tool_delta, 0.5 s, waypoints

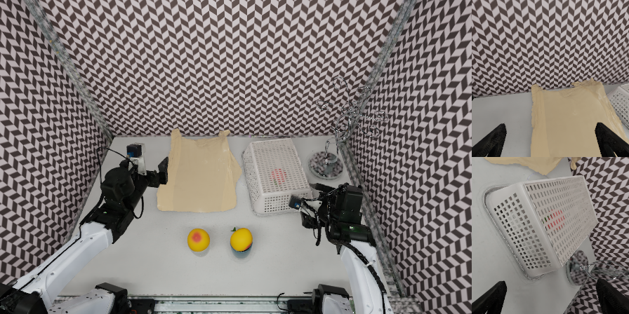R 232 720 404, -27 60 75, 30 -69 66, 95. L -274 621 499, 15 16 98, 99 0 -15, 91. Camera 892, -1 78 63, 100 1 0

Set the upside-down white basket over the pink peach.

R502501500499501500499 L500500500499499500501
